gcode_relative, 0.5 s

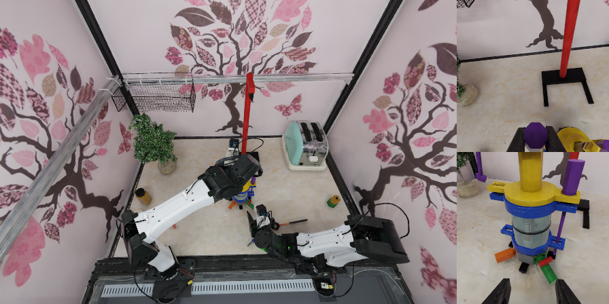R 185 -47 117, 90 30 -30, 32 -95 0, 42. L 305 54 322, 87 5 -49, -3 -99 -15, 17. Camera -127 63 894, 65 -1 -76, -3 -100 -1

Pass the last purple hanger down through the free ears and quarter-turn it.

T1 G91 G1 X0.1 Y0.5 Z0.0 A-0.3 B-0.3 C0.2 S43.0
T2 G91 G1 X-10.2 Y-3.6 Z-15.1 A-1.3 B-1.1 C-0.3 S0.0
